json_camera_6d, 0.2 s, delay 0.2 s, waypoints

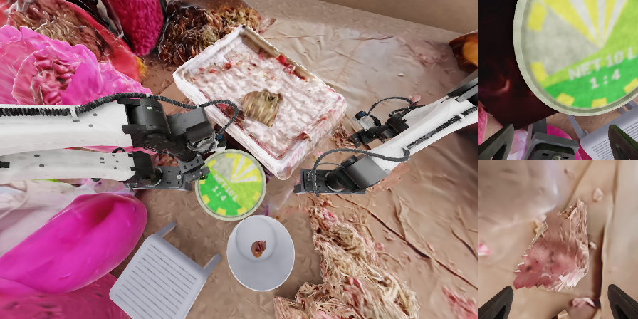R 612 -127 801, 0 -7 100, 86 -52 -4, 93. L -131 17 512, 15 40 91, 43 80 -42, 94. Camera 896, -2 -27 -96
{"right": {"position": [0.612, -0.127, 0.801], "rotation": [-0.518, -0.853, -0.059, 0.855, -0.516, -0.040], "gripper": 0.093}, "left": {"position": [-0.131, 0.017, 0.512], "rotation": [0.892, -0.450, 0.047, 0.427, 0.800, -0.421], "gripper": 0.094}}

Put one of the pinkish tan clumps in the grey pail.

{"right": {"position": [0.597, -0.117, 0.795], "rotation": [-0.524, -0.850, -0.051, 0.850, -0.526, 0.041], "gripper": 0.094}, "left": {"position": [-0.131, 0.017, 0.512], "rotation": [0.891, -0.451, 0.045, 0.426, 0.799, -0.425], "gripper": 0.094}}
